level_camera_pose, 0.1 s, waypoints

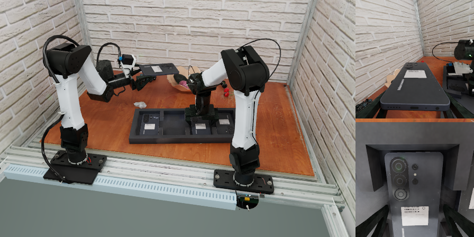R 102 676 888, 1 97 24, 100 -1 1, 91. L -138 491 1015, 90 -10 43, 44 21 -87, 78. Camera 701, 0 59 81, 100 0 0
R525669472501597524600499501091 L466623504590490543544521413078

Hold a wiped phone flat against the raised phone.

R525669473500597524600499501091 L466623504590491544545521413037
